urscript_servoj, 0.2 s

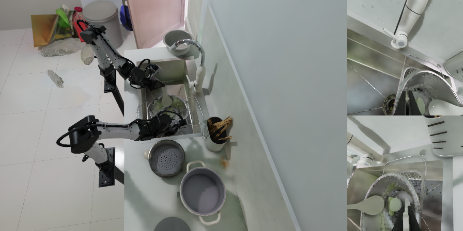R joints 14 89 48 5 -18 26, 407 -158 362, 68 49 -55, 18 -84 -52, 4. L joints -45 90 42 15 -40 -50, 360 104 365, 91 0 -41, 19 -89 42, 3. Camera 324 -612 1245, 7 49 -87, 99 -14 0
servoj([0.2374, 1.5578, 0.8461, 0.0893, -0.3175, 0.4517]) # right
rq_move(243) # right
servoj([-0.7831, 1.5676, 0.7382, 0.2658, -0.6932, -0.8669]) # left
rq_move(246) # left

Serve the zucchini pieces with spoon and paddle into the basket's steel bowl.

servoj([0.2374, 1.5573, 0.8444, 0.0812, -0.3124, 0.4540]) # right
rq_move(255) # right
servoj([-0.7653, 1.5482, 0.7141, 0.2775, -0.6052, -0.8940]) # left
rq_move(255) # left
